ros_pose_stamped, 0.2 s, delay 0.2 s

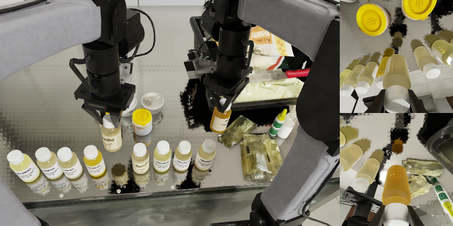R 267 -182 161, -15 -10 -98, 68 -73 -3, 29. L 234 87 160, -7 4 -100, -33 -94 -2, 30. Camera -98 16 580, 63 -12 -77, -11 -99 6
right_pose: {position: {x: 0.2673, y: -0.1820, z: 0.1613}, orientation: {x: 0.927, y: 0.365, z: -0.087, w: 0.018}}
right_gripper: {position: 0.0287}
left_pose: {position: {x: 0.2341, y: 0.0873, z: 0.1597}, orientation: {x: -0.985, y: 0.167, z: 0.038, w: 0.015}}
left_gripper: {position: 0.0297}

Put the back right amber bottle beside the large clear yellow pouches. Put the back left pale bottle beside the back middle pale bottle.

right_pose: {position: {x: 0.2417, y: -0.2098, z: 0.1541}, orientation: {x: 0.974, y: 0.215, z: -0.075, w: 0.013}}
right_gripper: {position: 0.0174}
left_pose: {position: {x: 0.2245, y: 0.0768, z: 0.1436}, orientation: {x: -0.997, y: 0.080, z: 0.004, w: 0.006}}
left_gripper: {position: 0.0179}
